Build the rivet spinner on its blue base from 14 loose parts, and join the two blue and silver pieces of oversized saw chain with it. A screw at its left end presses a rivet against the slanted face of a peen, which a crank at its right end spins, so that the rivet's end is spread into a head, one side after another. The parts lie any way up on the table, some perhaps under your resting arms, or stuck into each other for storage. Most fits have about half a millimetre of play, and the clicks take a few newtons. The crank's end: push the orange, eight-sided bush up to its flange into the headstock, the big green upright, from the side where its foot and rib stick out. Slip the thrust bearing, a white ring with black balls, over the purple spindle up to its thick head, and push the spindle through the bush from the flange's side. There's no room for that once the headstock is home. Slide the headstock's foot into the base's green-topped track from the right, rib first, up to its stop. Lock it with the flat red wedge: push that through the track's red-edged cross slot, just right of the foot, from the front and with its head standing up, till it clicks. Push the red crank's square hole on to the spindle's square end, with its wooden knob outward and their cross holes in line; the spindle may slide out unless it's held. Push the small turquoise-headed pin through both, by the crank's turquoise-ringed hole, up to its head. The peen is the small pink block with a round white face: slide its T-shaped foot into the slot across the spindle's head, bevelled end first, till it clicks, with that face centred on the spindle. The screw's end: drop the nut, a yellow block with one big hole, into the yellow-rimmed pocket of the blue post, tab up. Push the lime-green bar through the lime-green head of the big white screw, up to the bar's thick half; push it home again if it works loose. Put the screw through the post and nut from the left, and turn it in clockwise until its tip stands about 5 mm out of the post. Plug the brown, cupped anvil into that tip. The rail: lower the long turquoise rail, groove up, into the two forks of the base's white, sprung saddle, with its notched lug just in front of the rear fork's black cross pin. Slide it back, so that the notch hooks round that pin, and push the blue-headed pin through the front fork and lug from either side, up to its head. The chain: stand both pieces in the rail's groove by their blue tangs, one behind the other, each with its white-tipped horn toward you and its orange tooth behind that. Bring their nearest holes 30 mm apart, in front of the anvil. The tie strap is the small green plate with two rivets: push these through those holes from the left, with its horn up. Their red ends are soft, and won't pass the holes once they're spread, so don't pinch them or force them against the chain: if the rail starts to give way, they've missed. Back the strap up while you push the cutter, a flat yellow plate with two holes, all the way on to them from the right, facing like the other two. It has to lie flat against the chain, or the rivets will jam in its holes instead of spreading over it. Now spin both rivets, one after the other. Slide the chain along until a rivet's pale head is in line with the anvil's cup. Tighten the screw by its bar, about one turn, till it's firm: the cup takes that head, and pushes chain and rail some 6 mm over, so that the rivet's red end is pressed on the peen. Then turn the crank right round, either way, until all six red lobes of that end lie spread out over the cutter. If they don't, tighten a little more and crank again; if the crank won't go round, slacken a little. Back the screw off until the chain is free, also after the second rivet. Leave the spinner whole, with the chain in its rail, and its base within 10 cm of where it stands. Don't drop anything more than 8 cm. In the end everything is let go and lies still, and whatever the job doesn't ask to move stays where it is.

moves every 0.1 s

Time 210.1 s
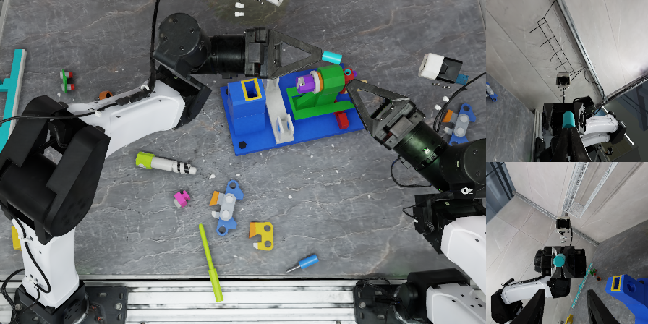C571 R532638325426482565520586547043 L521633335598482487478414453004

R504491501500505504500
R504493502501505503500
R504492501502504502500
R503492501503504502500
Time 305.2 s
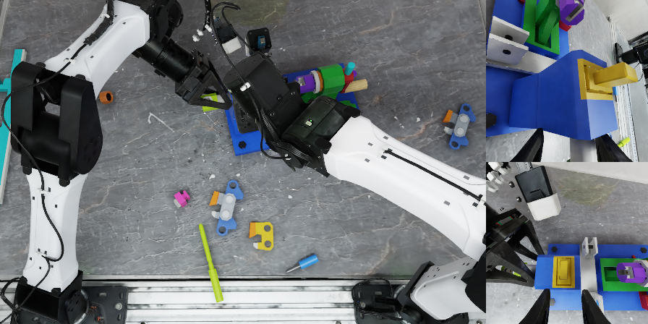C571 R499666337485571568598500521032 L487684342575555465512435425051

L502491495492498493500
L502491495491498493500
L502491495492498494500
L502491495492499494500
L502491495493499494500
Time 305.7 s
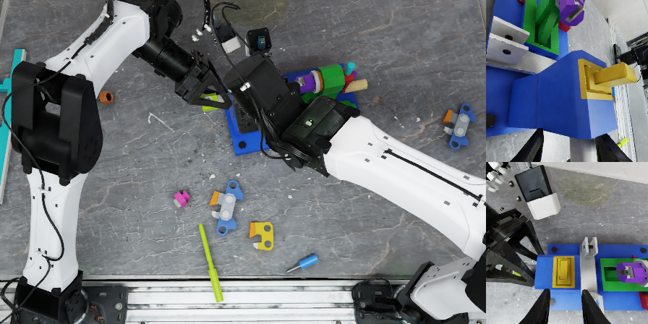C571 R499666337485571568598500521032 L487684342576554464512434426051

L502491495493499494500
L503491495493499495500
L503491495494499495500
L502492495494499495500
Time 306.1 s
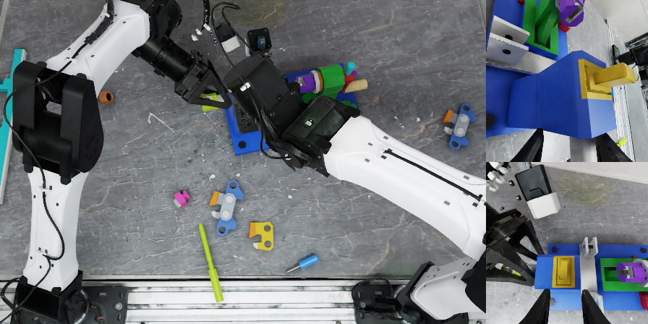C571 R499666337485571568598500521032 L487684343576553464512433427051

L503492495495499495500
L503492495495499495500
L502492495495499496500
L502492495496499496500
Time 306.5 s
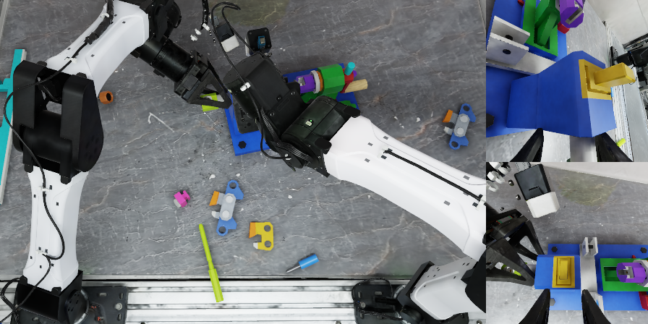C571 R499666337485571568598500521032 L487684343577552463511432428051

L503492495496500497500
L502493495497500497500
L503493495498500498500
L502496497500501500504
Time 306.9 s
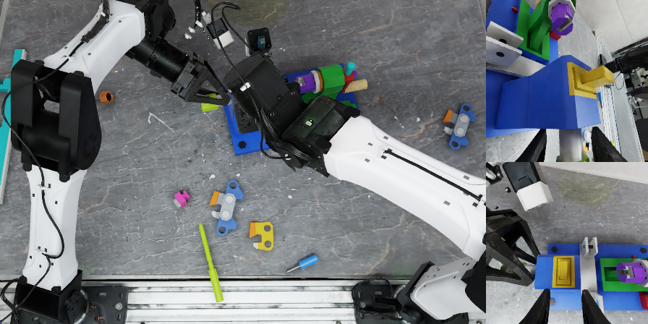C571 R499666337485571568598500521032 L487681342582543462508426434045

L502504500504502504504
L501506502506502505504
L501507502506502505504
L501507503506502505504
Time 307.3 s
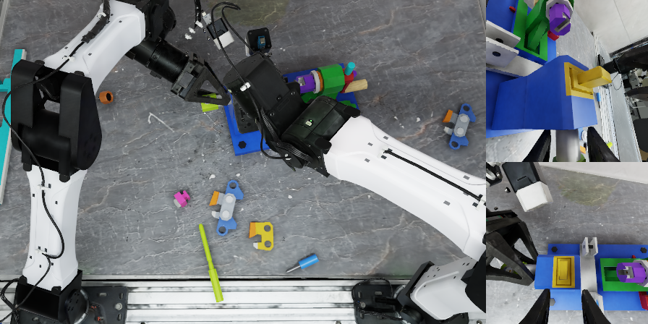C571 R499666337485571568598500521032 L487681341582543462508426434036

L501506502506502505504
L501504502505501504504
L500502502504501503504
L500501502503501501504
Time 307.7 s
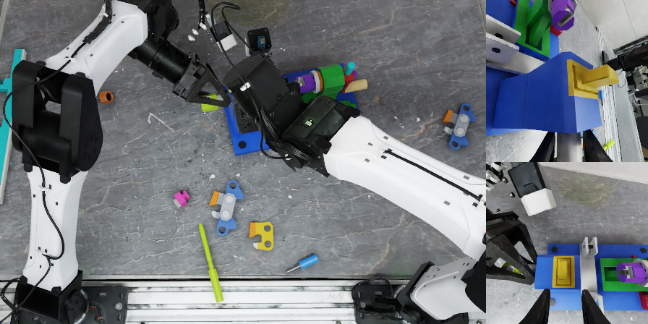C571 R499666337485571568598500521032 L487682341579547461510427433028

L500501503503500500504
L499501503
L499501503
L499501503503500500522
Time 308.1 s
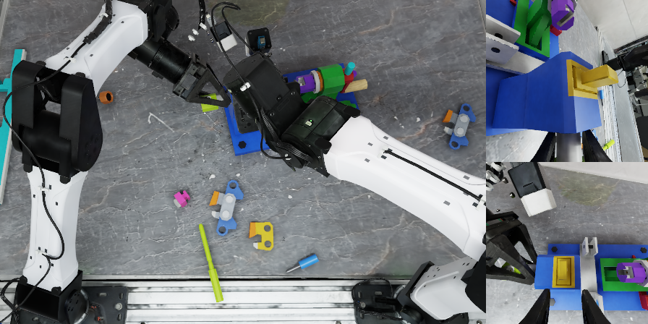C571 R499666337485571568598500521032 L487682341579547461510427433031

L499501503503500500522
L500501503503500500514
L500499503
L500498503
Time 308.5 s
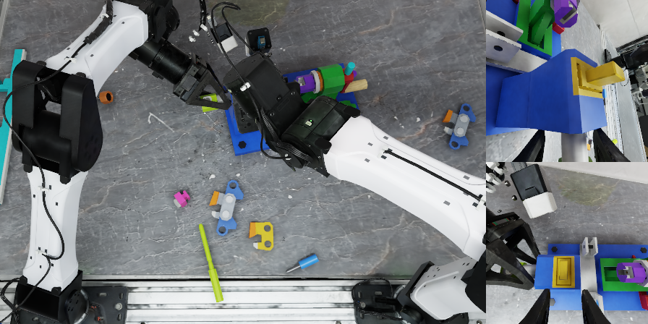C571 R499666337485571568598500521032 L487683341579548461511428432049

L500497502
L503497502504500499500
L506498502506500500500
L509498501508501501500
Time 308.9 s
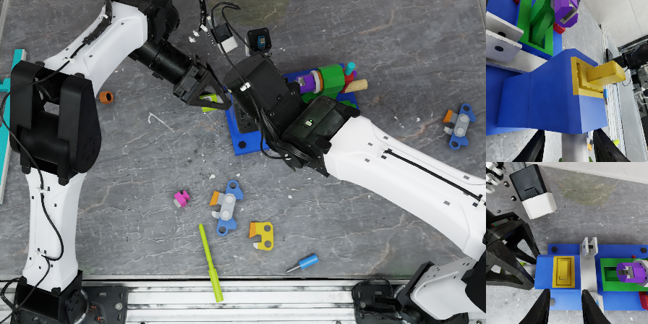C571 R499666337485571568598500521032 L487683341578550463512430430049

L511498501510501501500
L511498502508501500494
L510498502506501498494
L510496502503501497489
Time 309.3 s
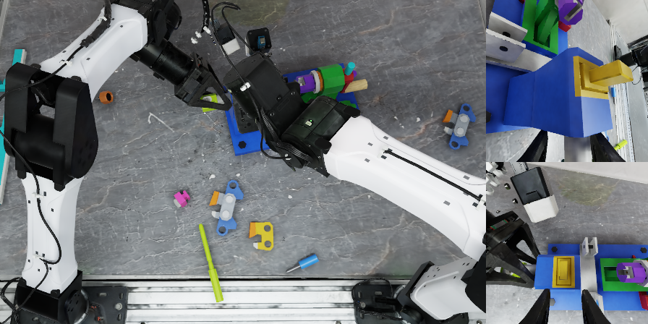C571 R499666337485571568598500521032 L487684341576555466514434426042

L510495500503502496492
L510495500503502496495
L510495502503502496500
L510495502503502496500
L510495502503502496500
L510495502503502496500
L510495502503502496500
L510495502503502496494
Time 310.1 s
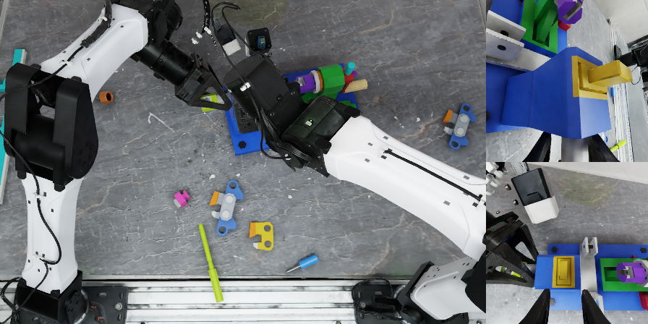C571 R499666337485571568598500521032 L487684341576555465515433427035

L510495502503502496494
L510496503504502496491
L509496504505502495493
L509497505505502495500
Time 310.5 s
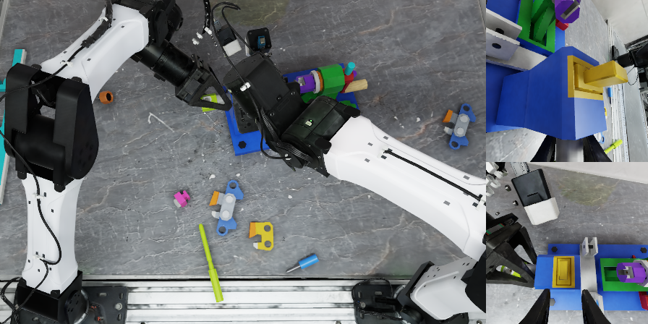C571 R499666337485571568598500521032 L488683340576554464515432428027

L509498506506502495500
L509497506506502495500
L509498506506502495500
L509498506506502495494
L509498506506502495494
L509497506506502495494
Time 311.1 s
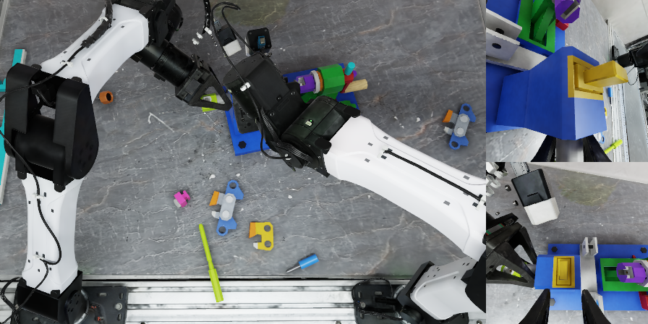C571 R499666337485571568598500521032 L488683340576554464515432428027

L509497506506502495504
L509498506506502495500
L509497506506502495500
L509498506506502495500
L509497506506502495500
L509497506506502495500
L509498506506502495500
L509497506506502495500
L509497506506502495500
L509498506506502495500
L509497506506502495523
L509498506506502495523
L509497506506502495515
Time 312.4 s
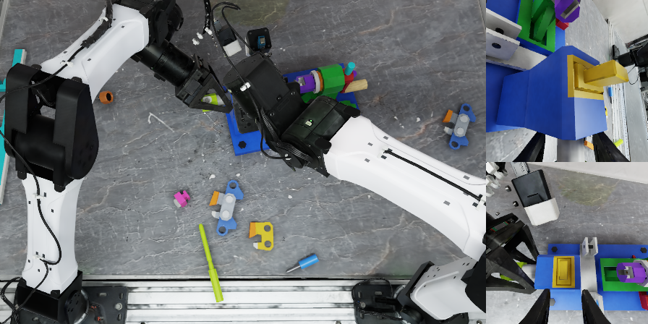C571 R499666337485571568598500521032 L488683340576555464515432428048

L509497506505501495500
L509497506505501495500
L509497506505501495500
L510500505508501498500
L510502504511501501500
L510502505511501501494
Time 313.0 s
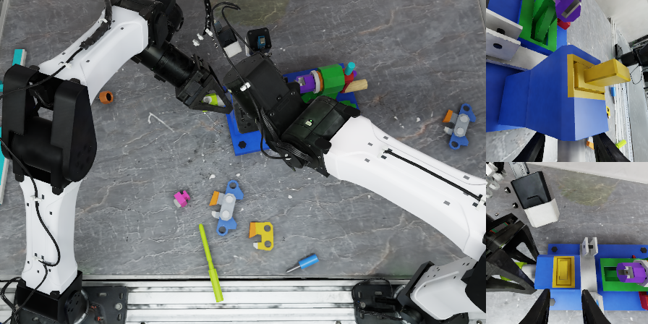C571 R499666337485571568598500521032 L488684340575557467516435425048

L510501505509501500494
L510499505505501498489
L510500504504501497492
L510499504504501497495
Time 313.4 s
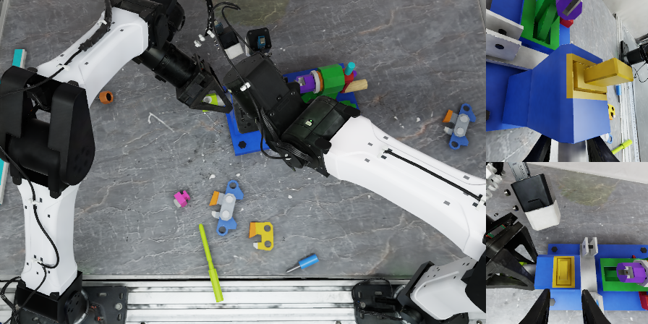C571 R499666337485571568598500521032 L488684340574560468517438423036

L510499504503501497500
L510499504503501497500
L510499504503501497500
L510499504503501497500
L510499504503501497500
L510499504503501497494
L510499504503501497494
L510499504503501497492
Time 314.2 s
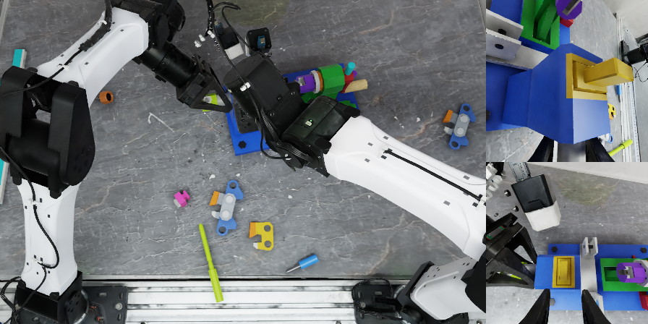C571 R499666337485571568598500521032 L488684340573560468517438423030

L510499505503501497495
L510499505503500497500
L510499506503500497500
L510499506503500497500
L510500506503500497500
L510499506503500497494
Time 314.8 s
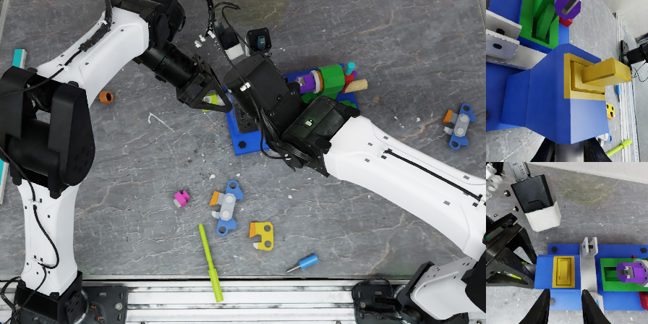C571 R499666337485571568598500521032 L488684339573560468517438423027

L510499506503500497494
L510499506503500497494
L510500506503500497504
L510499506503500497500
L510500506503500497500
L510500506503500497500
L510499506503500497500
L510499506503500497500
L510499506503500497500
L510499506503500497500
L510500506503500497500
L510499506503500497500
L510500506503500497523
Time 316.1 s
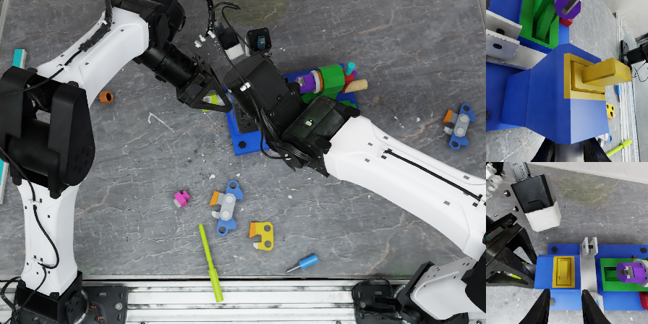C571 R499666337485571568598500521032 L488684340573560468517439423031

L510499506503500497523
L510498504502501496515
L511496500500501495500
L511495499499501495500
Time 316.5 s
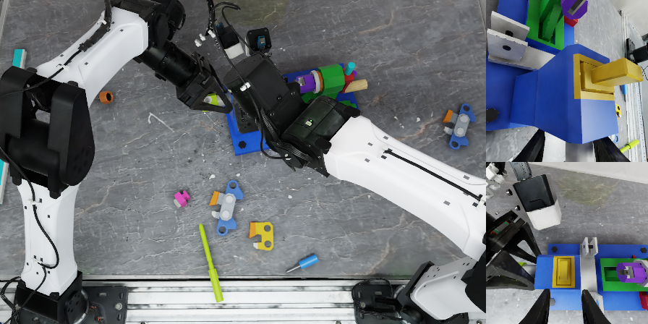C571 R499666337485571568598500521032 L487685341572562470518442421049

L511496499499500495500
L511496498494501496500
L512497496490502496500
L512497497490502496494
L512497496491501495494
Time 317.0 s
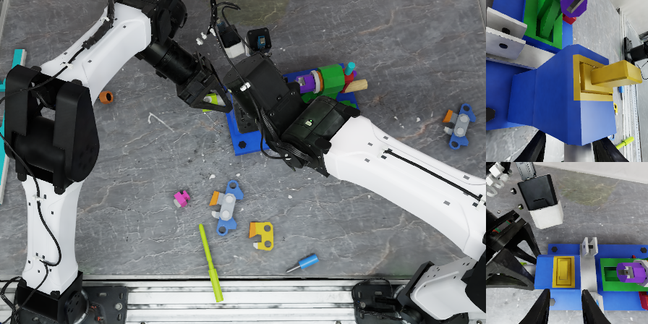C571 R499666337485571568598500521032 L487684341571562467517439423045

L512498497494500495488
L511499499495500494492
L511499500495500495495
L511500502496500495500
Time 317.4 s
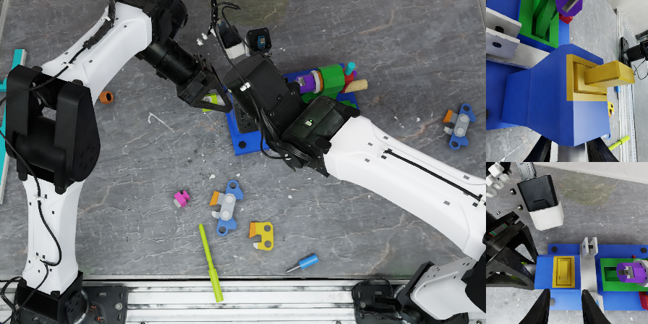C571 R499666337485571568598500521032 L488684340571561465517437424035

L511500502496500495500
L511501502497500495500
L511500502497499495500
L511500502497499495500
L511501502497499495494
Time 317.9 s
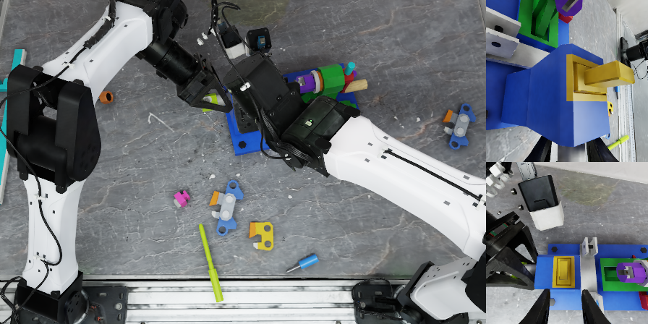C571 R499666337485571568598500521032 L488684340571561465517437424034

L511501502497500495494
L511501502497500495492
L510501503498500495495
L510502504498499495500
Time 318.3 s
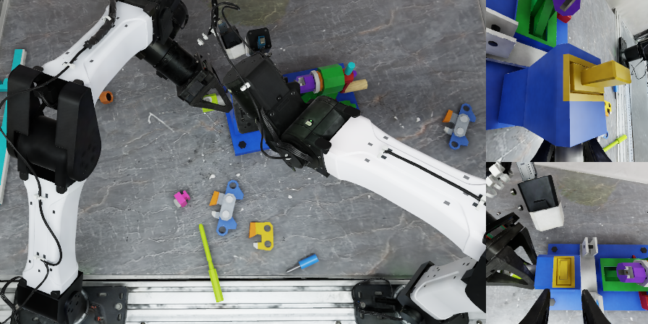C571 R499666337485571568598500521032 L488684339571561464517436425027

L510502504498499495500
L510502504498499495500
L510502504498499495494
L510502504498499495494
L510502504498499495494
L510502504498499495504
L510502504498499495500
L510502504498499495500
L510502504498499495500
L510502504498499495500
L510502504498499495500
L510502504498499495500
L510502504498499495500
L510502504498499495500
L510502504498499495500
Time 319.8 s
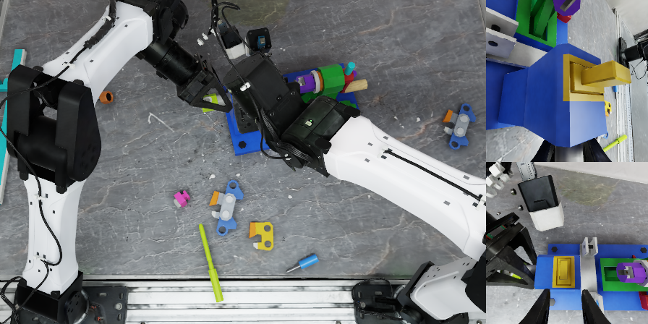C571 R499666337485571568598500521032 L488684339571561464517436425027

L510502504498499495523
L510502504498499495523
L511501502497499495515
L511499500496500494500
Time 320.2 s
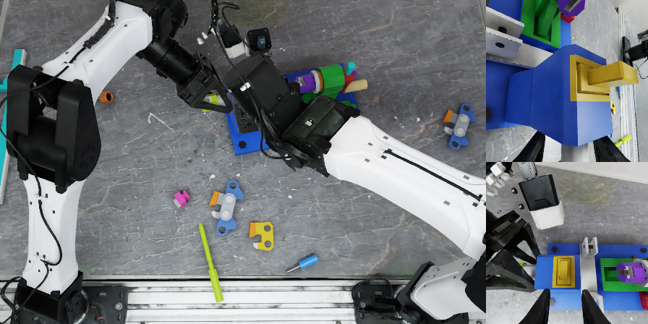C571 R499666337485571568598500521032 L488684340570562466517438423049

L511499499495500494500
L511499499495500494500
L511500500499501495500
L511500500503502497500
L511500501507503498500
L511501501511504499500
L511501501511504499494
L511500502508503498494
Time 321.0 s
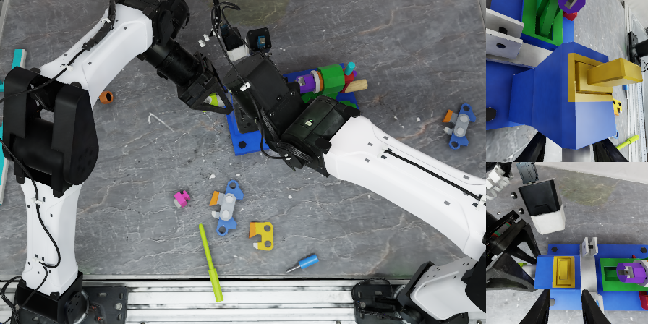C571 R499666337485571568598500521032 L487685340568566469517444419045

L511498501505502497488
L511497500503502496492
L511496500503502496495
L511496502503502495500
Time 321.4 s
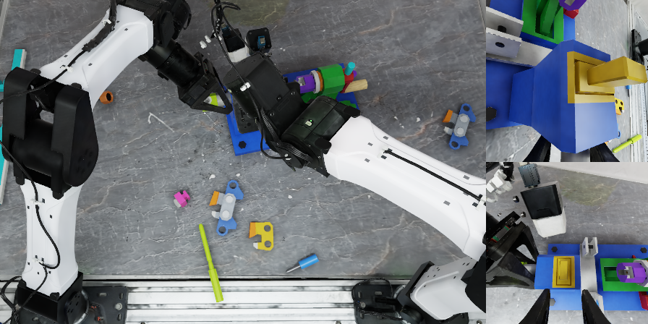C571 R499666337485571568598500521032 L488685340567567469518445419036

L510496502503502495500
L510496502503502495500
L510496502503502495500
L510496502503502495500
L510496502503502495494
L510496502503502495494
L510497503504502495491
L510497504504502495494
